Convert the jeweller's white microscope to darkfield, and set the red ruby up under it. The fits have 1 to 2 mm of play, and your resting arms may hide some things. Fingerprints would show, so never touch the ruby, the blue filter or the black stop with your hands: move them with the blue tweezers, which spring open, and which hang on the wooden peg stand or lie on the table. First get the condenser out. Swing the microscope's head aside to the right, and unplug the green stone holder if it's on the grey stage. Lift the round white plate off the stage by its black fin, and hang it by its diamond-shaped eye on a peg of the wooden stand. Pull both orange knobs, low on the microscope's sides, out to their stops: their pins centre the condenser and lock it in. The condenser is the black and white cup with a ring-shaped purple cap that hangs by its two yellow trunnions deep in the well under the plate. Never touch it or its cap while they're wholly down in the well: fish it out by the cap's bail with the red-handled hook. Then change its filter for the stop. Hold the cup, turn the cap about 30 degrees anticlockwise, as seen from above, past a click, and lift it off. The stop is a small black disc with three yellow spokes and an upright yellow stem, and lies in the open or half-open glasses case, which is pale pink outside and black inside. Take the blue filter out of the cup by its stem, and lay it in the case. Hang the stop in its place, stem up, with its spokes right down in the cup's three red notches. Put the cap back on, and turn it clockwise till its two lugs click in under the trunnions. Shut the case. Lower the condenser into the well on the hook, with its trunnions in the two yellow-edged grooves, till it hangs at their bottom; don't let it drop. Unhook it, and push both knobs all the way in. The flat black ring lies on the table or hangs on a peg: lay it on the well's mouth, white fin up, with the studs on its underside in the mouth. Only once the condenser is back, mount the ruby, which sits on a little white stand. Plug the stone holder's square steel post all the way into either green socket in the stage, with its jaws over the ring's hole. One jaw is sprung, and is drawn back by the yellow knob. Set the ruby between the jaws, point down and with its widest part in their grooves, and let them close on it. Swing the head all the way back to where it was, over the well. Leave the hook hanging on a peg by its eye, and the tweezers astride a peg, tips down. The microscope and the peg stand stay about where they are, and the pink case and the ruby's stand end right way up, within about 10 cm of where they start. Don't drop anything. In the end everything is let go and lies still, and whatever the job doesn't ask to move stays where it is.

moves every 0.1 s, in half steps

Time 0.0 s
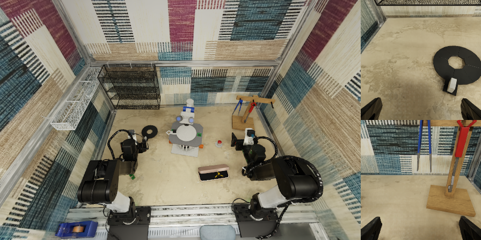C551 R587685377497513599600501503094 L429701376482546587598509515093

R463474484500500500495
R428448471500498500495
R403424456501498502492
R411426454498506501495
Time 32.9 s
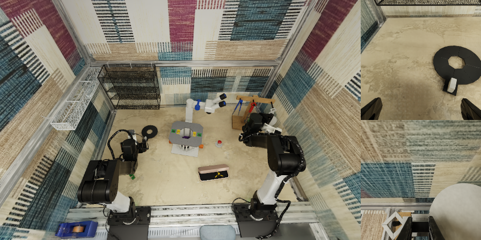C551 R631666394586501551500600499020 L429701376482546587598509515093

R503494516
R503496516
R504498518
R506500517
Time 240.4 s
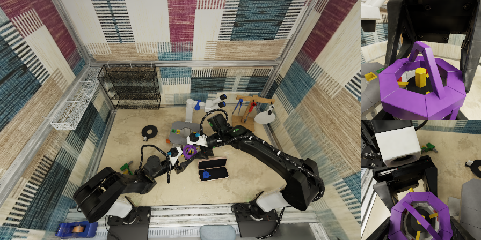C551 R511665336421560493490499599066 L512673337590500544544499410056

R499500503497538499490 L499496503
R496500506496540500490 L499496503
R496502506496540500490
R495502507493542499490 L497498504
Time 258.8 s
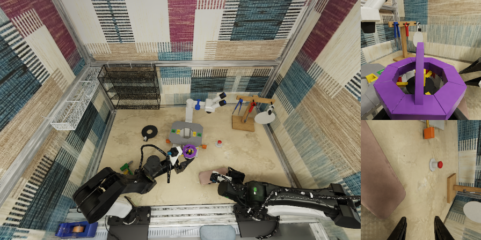C551 R562695325499559581524422558034 L512672337589500545545500411056

R487532506487524537500
R501522520492520535500
R513516531497520535500
R525504548501518535500
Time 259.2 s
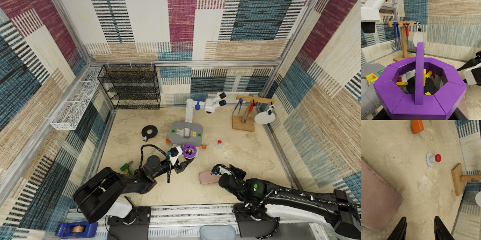C551 R565696330503560580545427552034 L512672337589500545545500411056

R524490557507512537500
R511492550508504530500
R506490553509498527500
R502488559510496529500
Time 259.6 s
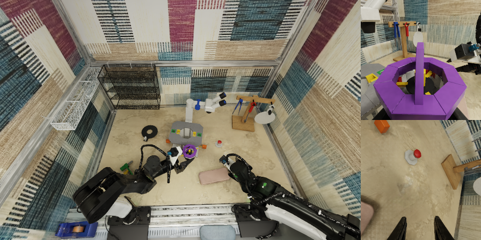C551 R573692339506555583561432541034 L512672337589500545545500411056

R502484559512498530500
R500476564517496534500
R498474568519496535500
R498478565518496533500
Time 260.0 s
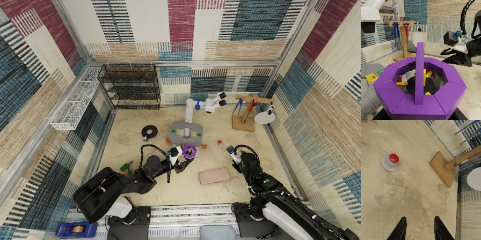C551 R580689348509551585572438530034 L512672337589500545545500411056

R498472568521496534500
R498464574525496537500
R499460572525498537500
R502448577530500539500
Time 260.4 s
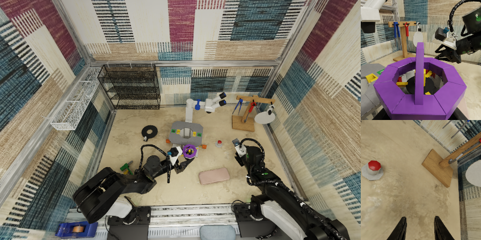C551 R585690357509551586581446523034 L512672337589500545545500411056

R501430584535502541500
R504424581537502540500
R508418585539504539500
R511420586540504541500
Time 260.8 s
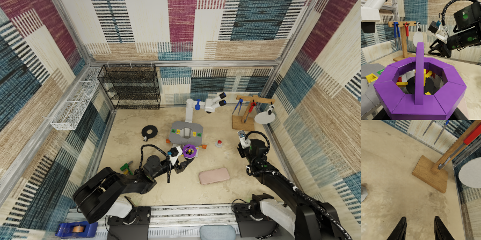C551 R591686367511545589589456511034 L512672337589500545545500411056

R510428580535504536500
R513426581536506538500
R515424582536506538500
R515428577535506536500
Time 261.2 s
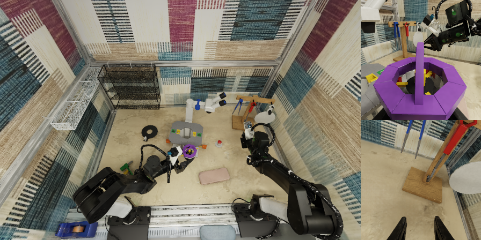C551 R596681378514539591595469499034 L512672337589500545545500411056

R519430575535508536500
R518432574535506534500
R519434571534506533500
R508442552530502525500
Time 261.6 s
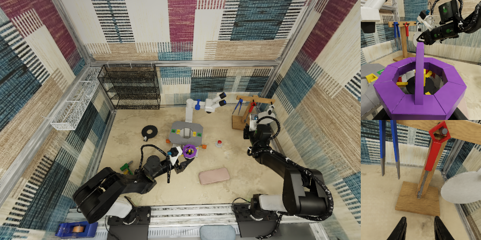C551 R602676388518533593598482488034 L512672337589500545545500411056

R503448543528500522500
R501452539525498519500
R505454542525500519500
R505454538524500517500
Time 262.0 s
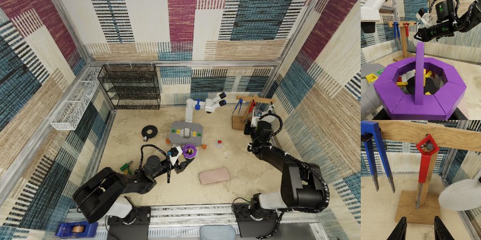C551 R604673393519530593598490483034 L512672337589500545545500411056

R502458532520498515500
R501460529520496513500
R501462529519496511500
R500466527519496511500
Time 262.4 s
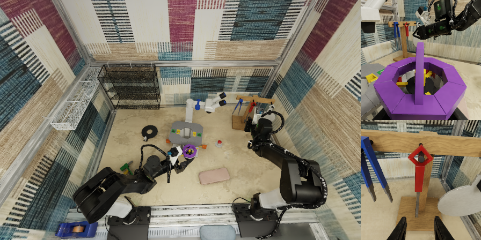C551 R605672395520528594598495481034 L512672337589500545545500411056

R500466527519496511500
R498466523518496509500
R495466518519494506500
R494468514518494505500
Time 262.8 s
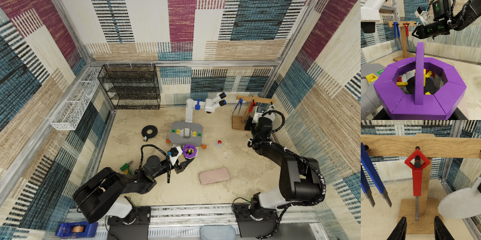C551 R606671397521528594598497479034 L512672337589500545545500411056

R493470512515494504500
R495472512515494504500
R495472512515494504500
R495474512514494502500
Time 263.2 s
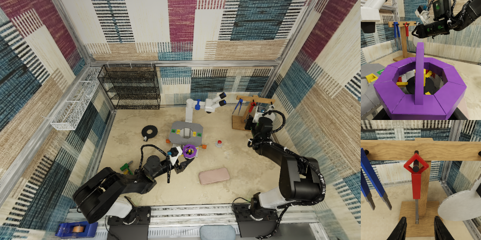C551 R606670398520525595598499479034 L512672337589500545545500411056

R494478510512494501500
R494484505507496501500
R495490503
R498494501
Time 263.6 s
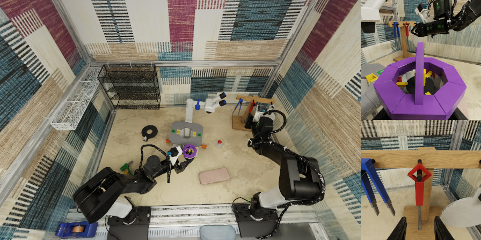C551 R605667399518521596598500481034 L512672337589500545545500411056

hold
hold
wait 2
R504506518
R509510538
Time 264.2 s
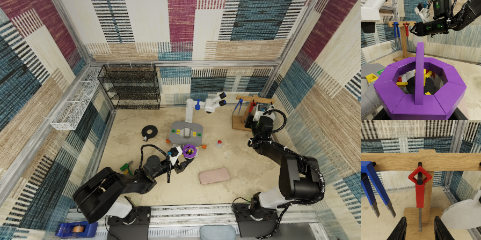C551 R605667400518521596598500481034 L512672337589500545545500411056

R511514550
R511520546
R507514532
R504508527
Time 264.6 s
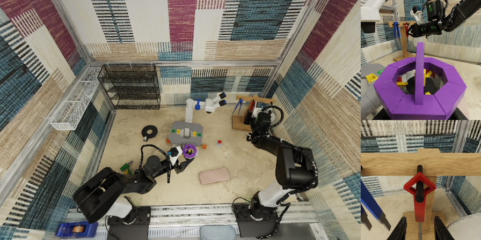C551 R607669407518522596598500481034 L512672337589500545545500411056

R505504524
R504504522
R504508518
R505508515
